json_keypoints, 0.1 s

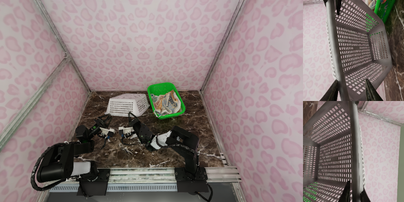R 310 77 237, 85 51 15, -24 12 96, 13. L 314 222 203, 77 -64 4, 7 3 -100, 43. Camera -120 -61 904, 63 0 -78, -1 -100 0
{"right": {"points": [208.6, 15.8, 219.2, 314.3, 75.0, 221.0, 306.2, 78.9, 253.1]}, "left": {"points": [221.9, 298.3, 198.4, 316.3, 222.5, 171.4, 311.7, 220.6, 234.2]}}

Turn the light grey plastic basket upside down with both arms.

{"right": {"points": [204.1, 20.2, 219.5, 303.0, 88.2, 229.0, 299.0, 88.3, 248.6]}, "left": {"points": [218.5, 296.0, 219.4, 313.7, 217.8, 204.8, 302.4, 218.0, 267.4]}}
